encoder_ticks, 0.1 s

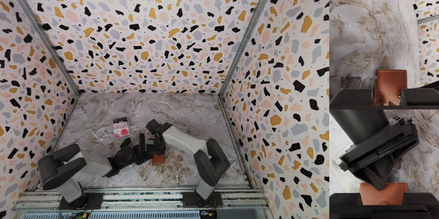R joints 42 96 68 -51 -16 -53, 228 -85 60, -4 33 -94, 99 11 0, 18. L joints -53 98 26 44 -3 -76, 213 -38 31, 57 -68 -47, 8 -52 85, 9. Camera -123 -90 870, 64 -3 -77, -2 -100 2
2524,3140,2825,1471,1868,1442,18,1446,3163,2343,2552,2017,1186,9

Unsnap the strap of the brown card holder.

2509,3150,2785,1508,1865,1425,6,1444,3176,2373,2548,2017,1192,9
